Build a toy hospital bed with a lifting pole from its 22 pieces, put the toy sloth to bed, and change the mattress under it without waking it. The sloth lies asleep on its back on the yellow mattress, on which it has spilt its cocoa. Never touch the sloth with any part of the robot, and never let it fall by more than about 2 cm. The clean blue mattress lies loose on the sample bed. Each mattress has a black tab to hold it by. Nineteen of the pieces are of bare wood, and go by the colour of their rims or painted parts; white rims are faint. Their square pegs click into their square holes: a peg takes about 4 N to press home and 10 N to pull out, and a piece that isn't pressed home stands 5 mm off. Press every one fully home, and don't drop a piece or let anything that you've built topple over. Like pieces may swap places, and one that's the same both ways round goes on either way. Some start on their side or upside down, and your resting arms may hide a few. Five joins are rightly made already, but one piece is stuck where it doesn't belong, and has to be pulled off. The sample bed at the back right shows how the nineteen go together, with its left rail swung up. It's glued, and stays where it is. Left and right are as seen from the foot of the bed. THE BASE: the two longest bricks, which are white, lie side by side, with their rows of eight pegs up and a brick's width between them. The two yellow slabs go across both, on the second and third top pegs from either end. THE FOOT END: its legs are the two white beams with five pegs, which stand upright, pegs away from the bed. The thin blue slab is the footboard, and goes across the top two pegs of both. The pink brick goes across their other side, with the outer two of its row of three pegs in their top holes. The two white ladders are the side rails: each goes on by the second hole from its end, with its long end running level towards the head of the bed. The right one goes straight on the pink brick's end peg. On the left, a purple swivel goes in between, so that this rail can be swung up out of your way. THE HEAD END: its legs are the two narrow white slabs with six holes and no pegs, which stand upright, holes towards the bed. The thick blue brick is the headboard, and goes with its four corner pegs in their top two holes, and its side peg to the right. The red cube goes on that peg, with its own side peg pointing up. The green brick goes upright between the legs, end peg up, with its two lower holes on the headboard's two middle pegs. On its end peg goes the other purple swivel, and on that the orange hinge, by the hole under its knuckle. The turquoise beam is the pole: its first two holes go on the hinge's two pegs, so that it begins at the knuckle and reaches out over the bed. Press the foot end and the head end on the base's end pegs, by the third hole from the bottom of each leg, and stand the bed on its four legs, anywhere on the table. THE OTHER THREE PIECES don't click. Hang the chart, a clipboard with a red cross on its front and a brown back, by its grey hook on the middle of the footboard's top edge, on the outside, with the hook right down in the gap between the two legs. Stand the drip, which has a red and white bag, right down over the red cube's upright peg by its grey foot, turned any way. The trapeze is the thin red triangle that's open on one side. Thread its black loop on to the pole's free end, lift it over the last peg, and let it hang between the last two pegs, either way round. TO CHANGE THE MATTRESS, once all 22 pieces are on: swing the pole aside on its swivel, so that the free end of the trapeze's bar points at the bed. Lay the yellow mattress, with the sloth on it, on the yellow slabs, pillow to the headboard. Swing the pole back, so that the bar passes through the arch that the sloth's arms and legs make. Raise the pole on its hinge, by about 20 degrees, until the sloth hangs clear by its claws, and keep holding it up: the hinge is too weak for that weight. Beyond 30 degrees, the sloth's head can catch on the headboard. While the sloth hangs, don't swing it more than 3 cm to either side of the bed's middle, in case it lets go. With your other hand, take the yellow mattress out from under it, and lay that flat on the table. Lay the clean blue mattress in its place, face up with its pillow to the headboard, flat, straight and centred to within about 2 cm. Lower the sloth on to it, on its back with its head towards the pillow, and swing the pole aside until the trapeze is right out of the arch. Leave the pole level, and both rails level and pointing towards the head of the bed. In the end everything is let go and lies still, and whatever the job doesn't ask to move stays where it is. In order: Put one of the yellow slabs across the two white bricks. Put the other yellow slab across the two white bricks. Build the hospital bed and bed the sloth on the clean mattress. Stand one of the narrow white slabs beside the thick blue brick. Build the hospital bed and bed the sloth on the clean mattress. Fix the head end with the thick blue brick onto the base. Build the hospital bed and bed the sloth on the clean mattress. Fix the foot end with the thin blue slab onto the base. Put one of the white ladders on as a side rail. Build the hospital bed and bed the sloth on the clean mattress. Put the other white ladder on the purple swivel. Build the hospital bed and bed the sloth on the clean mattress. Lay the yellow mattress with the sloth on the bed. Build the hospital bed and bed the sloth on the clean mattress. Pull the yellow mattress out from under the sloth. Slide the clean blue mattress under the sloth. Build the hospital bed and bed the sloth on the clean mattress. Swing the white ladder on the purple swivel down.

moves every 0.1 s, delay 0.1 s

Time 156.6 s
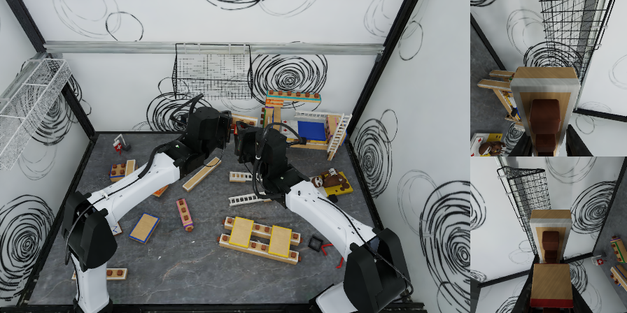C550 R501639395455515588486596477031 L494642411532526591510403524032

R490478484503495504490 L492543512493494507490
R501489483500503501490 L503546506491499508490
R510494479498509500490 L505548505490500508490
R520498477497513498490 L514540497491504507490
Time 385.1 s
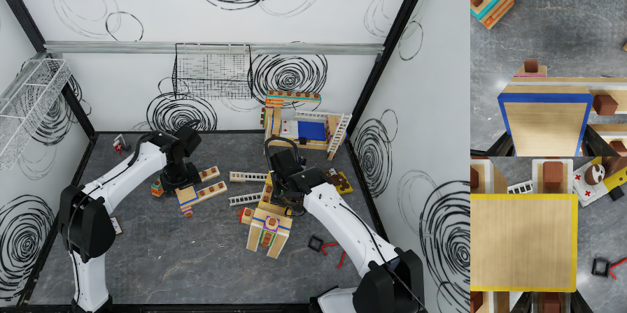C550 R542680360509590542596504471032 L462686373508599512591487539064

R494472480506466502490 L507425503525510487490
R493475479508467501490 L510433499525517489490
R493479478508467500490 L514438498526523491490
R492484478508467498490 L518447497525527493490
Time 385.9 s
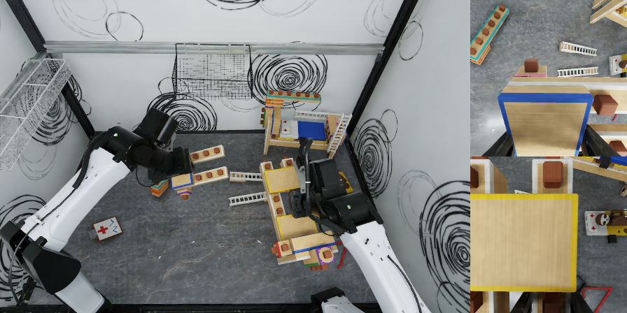C550 R544663351487579560597498523032 L464657369530587539594467502064

R485493483509466494490 L522468495525531497490
R483496485508465493490 L523468496525531497490
R481498486507465493490 L523469496526531497490
R480502486506465492490 L523471495526531498490
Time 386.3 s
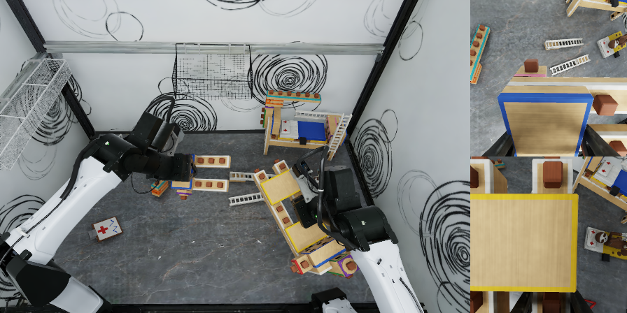C550 R544659347477574564587487547032 L467653365539582542592471473064

R479505486504465492490 L523472494527531498490
R478508486502464492490 L523472494527530498490
R478510487500464493490 L523471494528530498490
R477514488498464494490 L523471494528530498490
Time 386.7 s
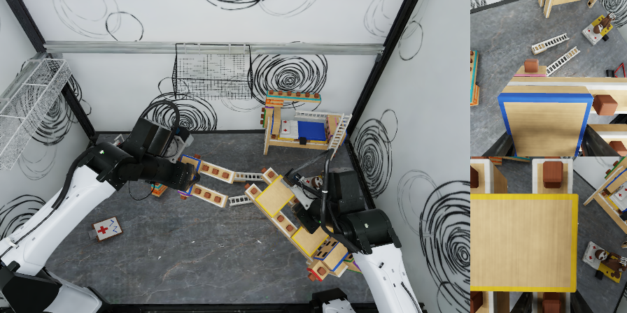C550 R541659345468574560570475567032 L470652362547578543582480446064

R476515489496463495490 L523471493529530498490
R475515490494463497490 L522472493529530498490
R475514490493464499490 L522473492529530497490
R475512490492464501490 L522472492530529497490
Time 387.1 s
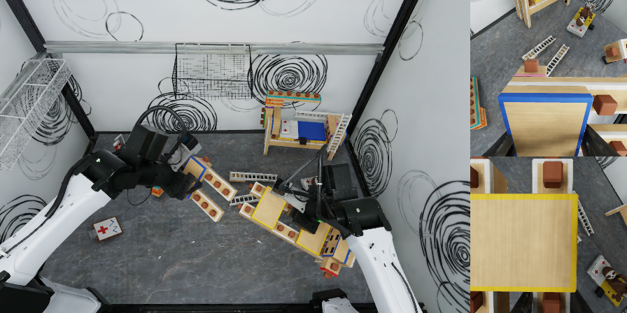C550 R538665345460580545545474585032 L473650359554573542566494425064

R474512489491465503490 L522473491530529497490
R474513489489465506490 L523472490531529497490
R474514487488466508490 L522472490531529496490
R476512486487468510490 L522472489532529496490
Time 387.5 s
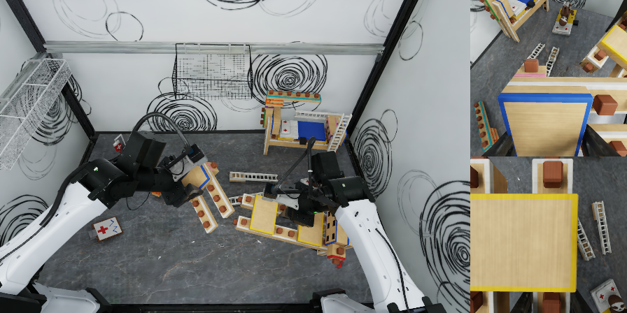C550 R533671346453585526518481596032 L476650355561568540546511412064

R477510485487470512490 L521472489532528496490
R479506485487474513490 L521472488533528496490
R480504484487478514490 L520472487533528495490
R482501483487483514490 L519472486533527495490
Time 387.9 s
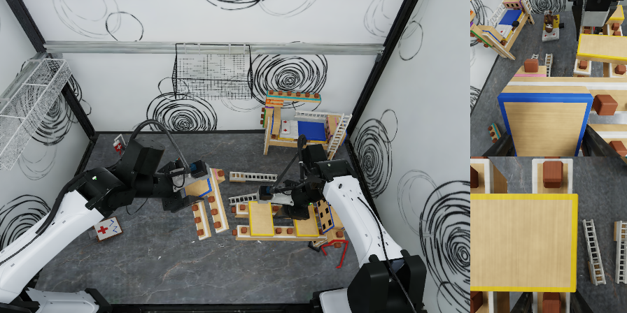C550 R529678349447585507494488599032 L479650351567563538524530408064

R484500481487486513490 L519472486533527494490
R487496481488491511490 L519472485534527494490
R489494481488495509490 L519473485534527494490
R491491480489498509490 L518473484534526494490
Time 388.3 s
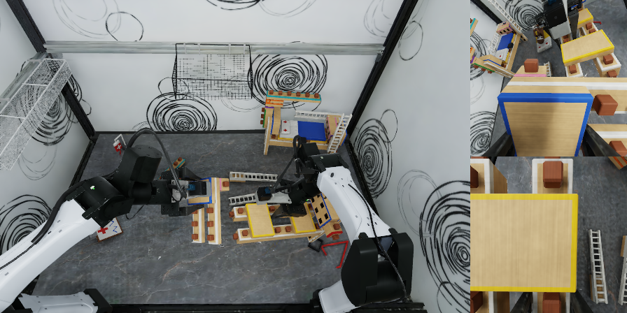C550 R527681350444583498483490598032 L481650347573558535502549413064

R491491479489498509490 L518473484535526493490
R491491479488498508490 L516473483535526493490
R491492478488498508490 L516473482535525493490
R491492478488499508490 L515472482536525492490
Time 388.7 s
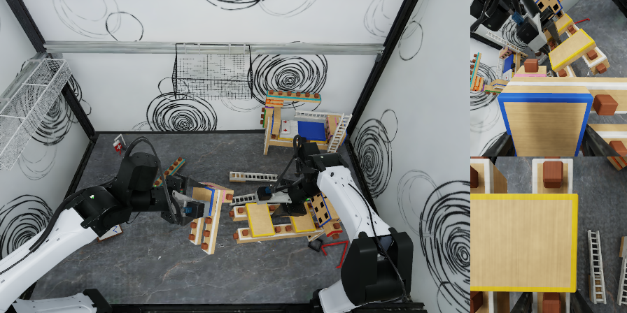C550 R527680351444583498482490598032 L483650343579553531484567428064

R491492479488499508490 L515473481536525492490
R491492479488499508490 L513474481536524492490
R491492478488498508490 L513475480536524492490
R491492478488498508490 L512476480536523491490
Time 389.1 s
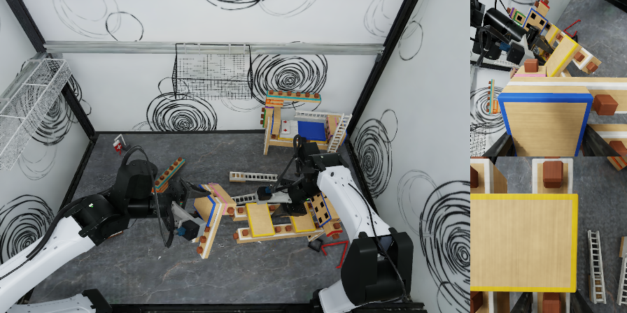C550 R527680351444583498482490598032 L484651338584547527470581450064

R491492478488498508490 L512477480536523491490
R491492479488499508490 L511480481534521490490
R491492479488499508490 L510482482532519490490
R491493480489499508490 L513491487524514490490
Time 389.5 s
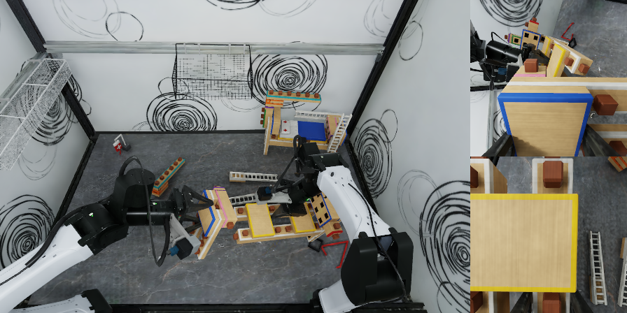C550 R527680350443582498482490598032 L485652334588542522463590476064

R492493481489499507490 L517497492517510490490
R492493482490499507490 L522496496512508490490
R493494482490499506490 L525492499510506491490
R493494482490499506490 L521485501510505491490
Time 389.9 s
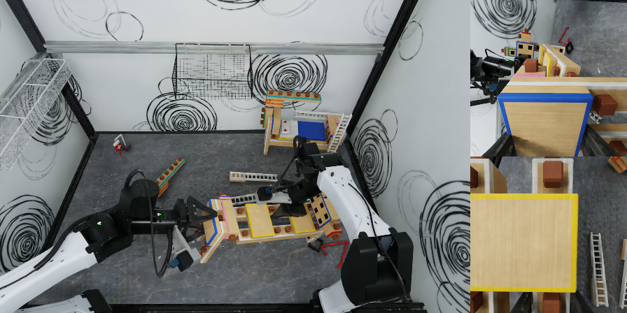C550 R527680350442582497482491598032 L488658331590540518462591486064

R493494482490499506490 L515482502509503491490
R493494482490499506490 L509479502509503491490
R493494482490499506490 L508480501508503491490
R494494484490499506490 L507481500508503491490
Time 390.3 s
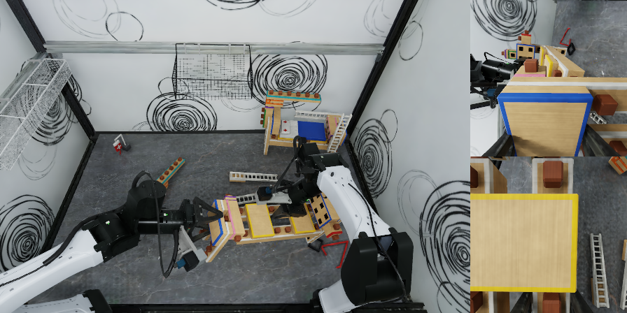C550 R527680349442581496482492598032 L491659331590539518463592488064

R495495487492500505490 L507481500507503492490
R497497490494500503490 L507482500507503492490
R498498492495500502490 L507482500507503492490
R499498492496500501490 L507482500507503492490
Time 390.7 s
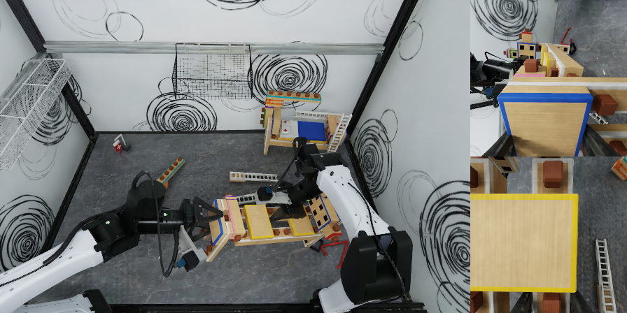C550 R525679347439579492481495598032 L491659331590539518463592489064

R499498492496500501490 L507482500507503492490
R499498493496500501490 L507483500507503492490
R499498493496500501490 L507482500507503492490
R499498493496500501490 L506484499506503493490
R499499493496500501490 L506485499506503493490
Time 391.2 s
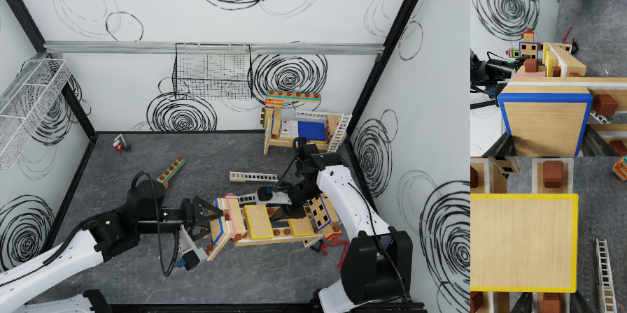C550 R525679347439579492481495598032 L491658332591537519464593490064

R499499493496500501490 L506486499506503494490
R499499493496500501490 L506486499506503494490
R499499493496500501490 L506486498505503494490
R499499493496501501490 L505486499505503494490
R499499494496501501490 L505486499505503494490
R500499495497501501490 L505486499505503494490
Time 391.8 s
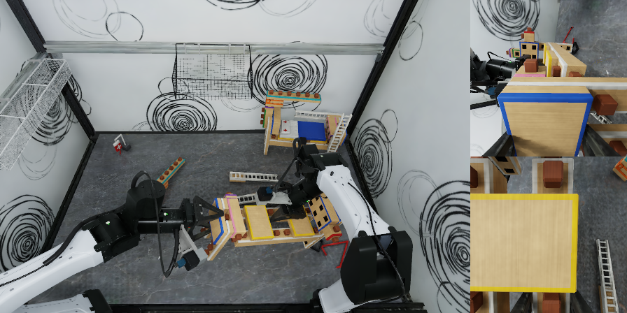C550 R525679346439578491481496598032 L492658332591537519464593490064

R500499496 L505486499505503494490
R500499496 L505486499505503494490
R499500497 L505487499505503494490
R500500497 L504489499504502495490
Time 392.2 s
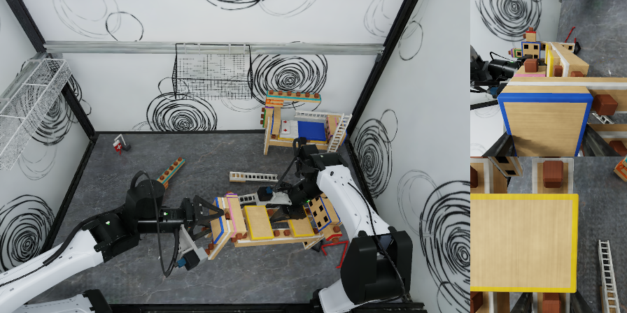C550 R525678346438578491481497598032 L492656332592535519466594491064

R500500497 L503493499503502497490
R500500497 L502496499502501498490
R500500497 L502497499
R500500497 L501498499
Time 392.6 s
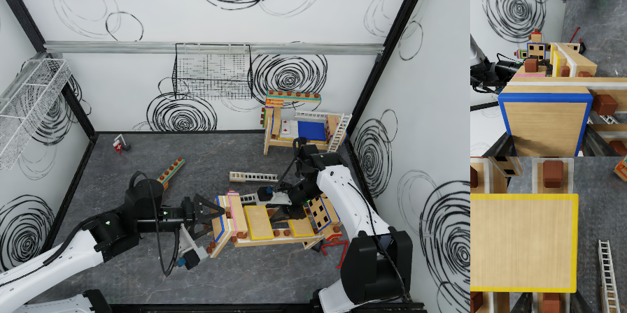C550 R525678346438578491481497598032 L493655332593533518468595493064

R500500497 L501498499
R500500497 L501498499
R500500498 L501498499
L501498499
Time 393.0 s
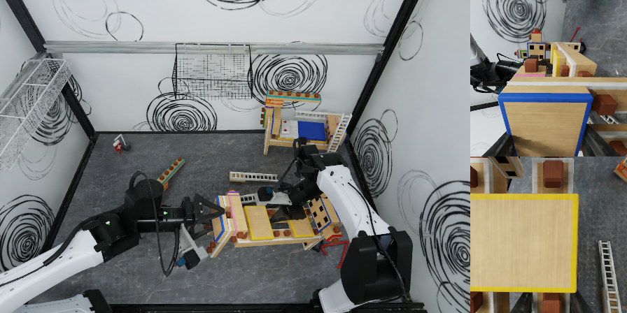C550 R525678346438578490481498598032 L493655332593532518468595493064

L501498499
L501498499
L502498498502500498490
L503498498503500498490
L506499499503500498490
L507498502
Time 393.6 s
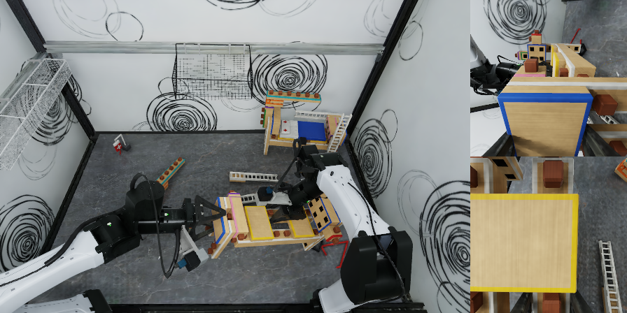C550 R525678345438578490481498598032 L493655331593532517469595495064

L506498504
L505501505
L505502505
L505502505500498500490
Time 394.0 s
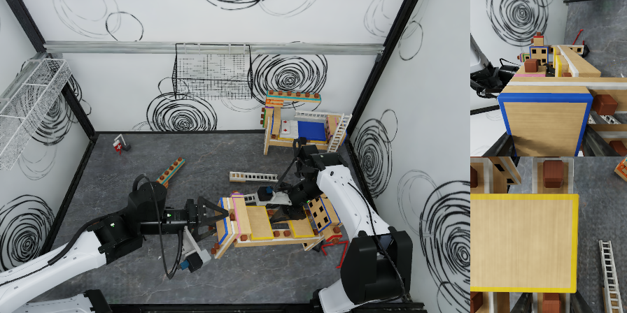C550 R525678345438578490482498598032 L495655330594530517470595497064

L504502505
L503502505
L503500504
L503500504
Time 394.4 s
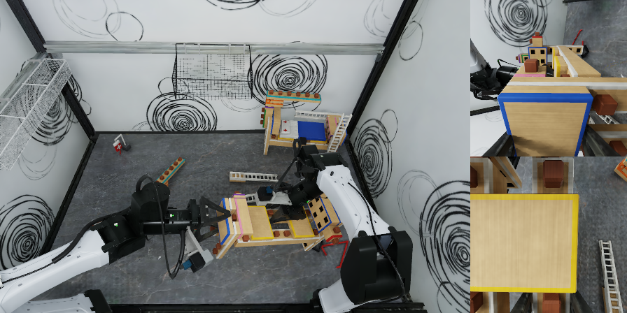C550 R525678345438578490482498598032 L496656331594530517470595497064

L502500504
L501500504
L501500504
L501500504
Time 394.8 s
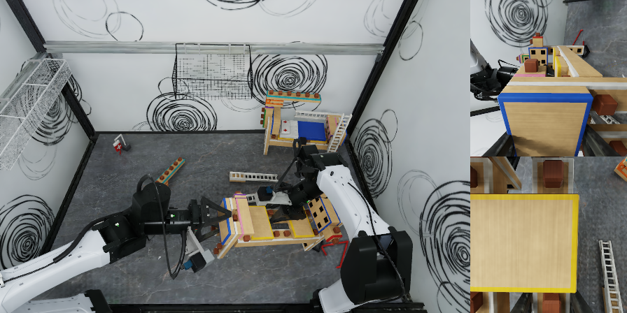C550 R525678345438578490482498598032 L497656331594530517470595497064

L501500504
L501500504
L500500504
L500500504
L500500504
L500500504
L500500504
L500500504
L501500503
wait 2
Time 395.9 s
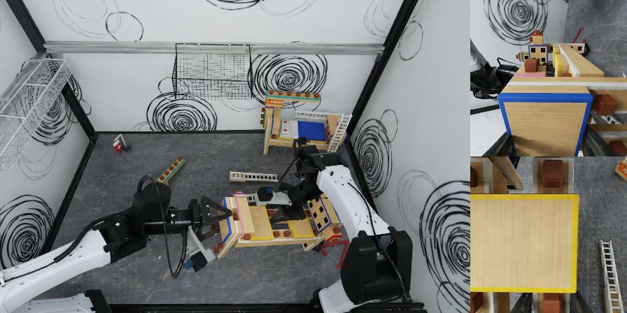C550 R525678345438578490482499598032 L497656331594530518470595496064

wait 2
L502499501
L503500501
L504500501
L504500500
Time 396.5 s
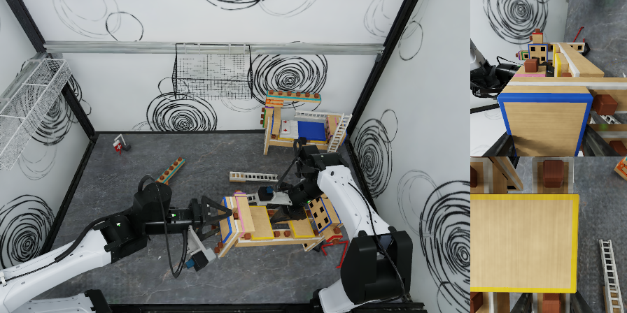C550 R526678345438578490483499598032 L497656332593530519470595496064

L503501501
L503500501
R498499500 L503500501
R498499500 L503499501
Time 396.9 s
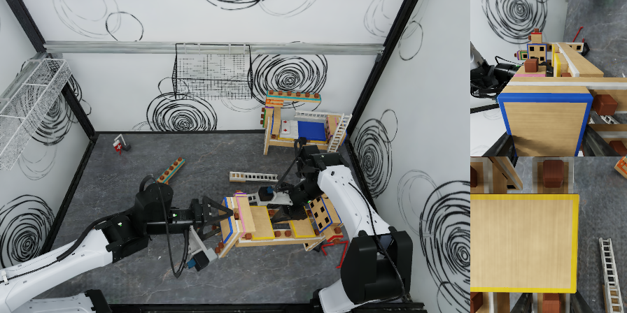C550 R526679346439578490483499598032 L498657332593531519470595495064

R498499500 L503499501
R498498499 L503499501
R497498499 L503498501
R497498499 L503498501
R497498499 L503498501
R497498499 L503497500
R497498499 L503497500
R497498499 L503497500
R497498500 L503497500
R497498500 L503497501
R497498500 L502496501
R497498500 L502496501
R497498500 L502496502
R497498500 L502495502
R497498499 L503495502
R497498500 L503494501
R497498499 L503494501
R497498499 L502493500
R497498499 L502494500
R497497499 L503494500
R497498499 L503494500
R497498500 L502494500
R497498500 L502494500
R497497500 L502495500
R497498500 L502495500
R497497500 L502495501
R497497499 L501495501
R497498499 L501495502
R497498500 L502494502
R497498500 L502494502
R497497500 L502494503
R497497500 L502493503
R497497500 L502493503
R497497500 L502492503
R497498499 L502492503
R497497499 L501491503
R497497499 L501490502
R497497499 L501490502
R498497499 L501490502
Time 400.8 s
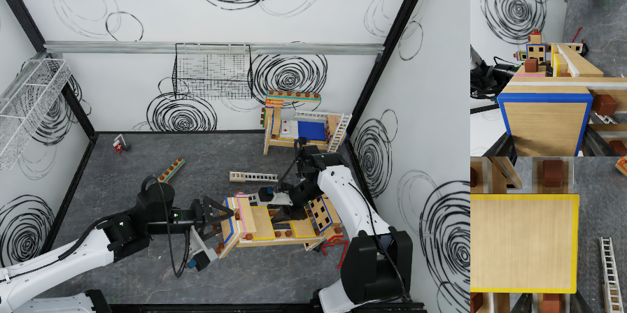C550 R526679346439579490482498598032 L498657332593531518469595495064

R498497499 L501490501
R498498500 L502489501
R498498499 L502489500
R498498499 L502490500
R498498499 L502490500
R498498500 L502490499
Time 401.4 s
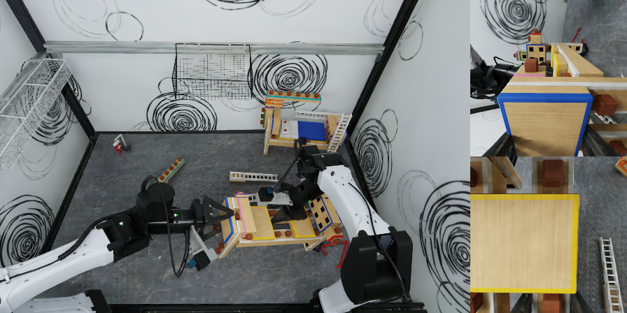C550 R526679346439579490482498598032 L498657332593531518469595495064

R498498499 L502491499
R498498499 L502491499
R498498499 L502491499
R498498500 L501491499
R498498500 L501492498
R498498500 L500492498
R498498500 L500492499
R498498500 L500493499
R498498500 L500493499
R498498500 L499493499
R498498500 L499494500
R498498500 L499494500
R498498500 L499494500
R498498500 L499494501
R498498500 L499494501
R498498499 L499494501
R498498500 L499494501
R498498500 L499494502
R498498500 L498493502
R498498500 L499493501
R498498500 L499493501
R498498500 L499492501
R498498500 L499492501
R498498500 L499491501
R498498500 L499491501
R498498500 L499490501
R499498500 L499490501
R499498500 L499489501
R499498500 L499489500
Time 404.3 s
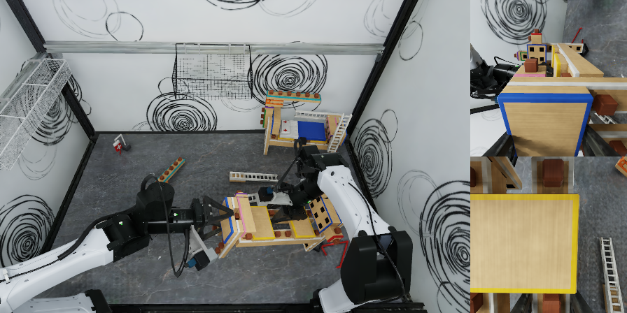C550 R526679346439579490482499598032 L498657332593531518469595495064

R499498500 L499489500
R499498500 L499489499
R499498500 L499488499
L498488499
L498489499
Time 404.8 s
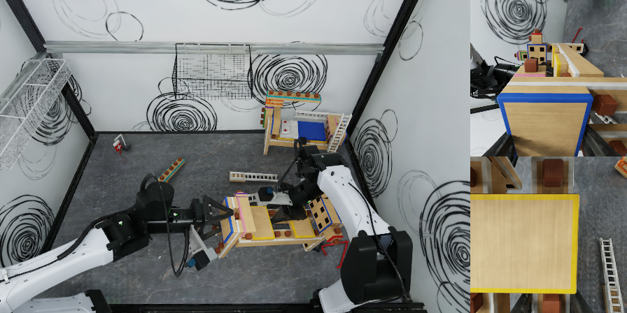C550 R526679346439578490483499598032 L498657332593532518469595494064

L498489499
L498490499
L498490498
L498491498
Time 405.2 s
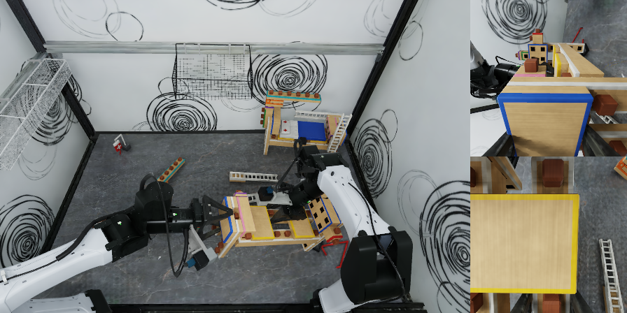C550 R526679346438578490482499598032 L498656332593531518469595495064

L498491498
L499492497
L499493497
L499493496
L499494496
L498495496
L498496496
L499497496
R502501501 L499498496
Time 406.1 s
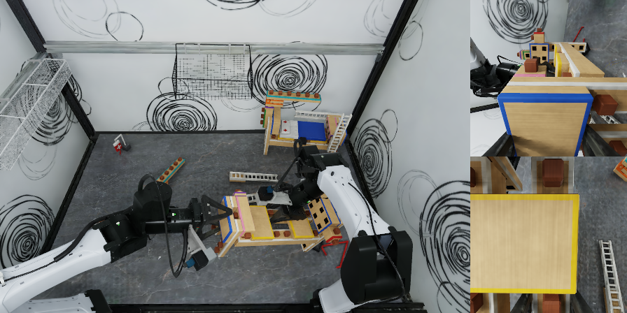C550 R525678345437577490483499598032 L497655332593531519470595495064

R502501501 L499499496
R502501501 L498500496
R502501501 L498501496
R502501501 L498501496
L498502496
L499503497
L499504497
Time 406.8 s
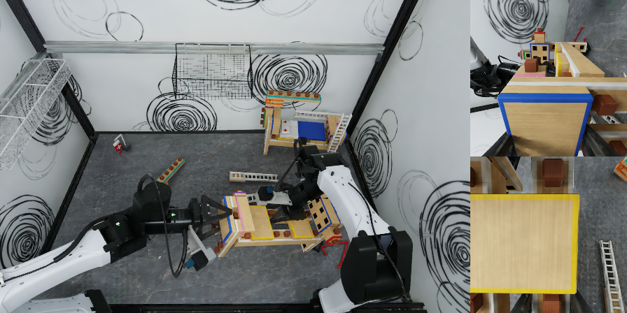C550 R525678345437577490483499598032 L497655332593530519470595496064

L499504497
L498505498
L498505498
L498505499
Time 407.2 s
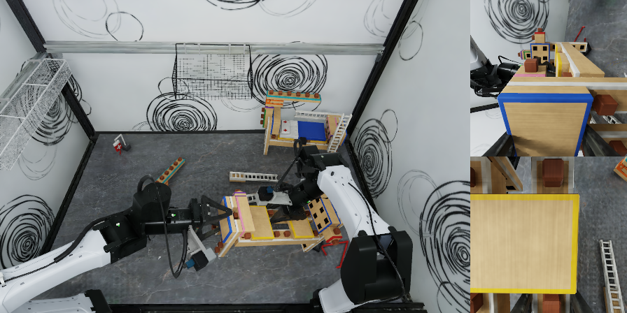C550 R525678345437577490483499598032 L497656332594530519471595496064

L498505499
L498505500
L498505500
L498505500
L498505500
L498505500
L499505500
L499505500
L499506500
L500505501
L500505501
L500505501
L500504501
L501504501
